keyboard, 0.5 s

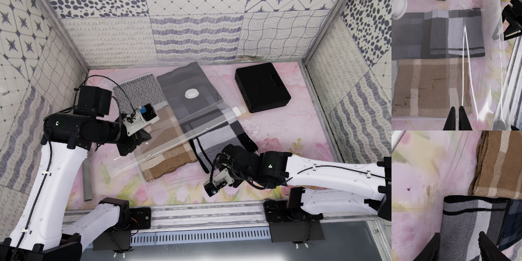R 75 734 249, -46 83 32, -53 -54 65, 44. L -150 579 294, 56 78 29, 43 3 -90, 3. Camera 842, -1 88 48, 100 1 0

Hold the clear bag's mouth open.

R> a81 f21 k3 e5 l2 x1 L> d24 r50 w34 l1 x3
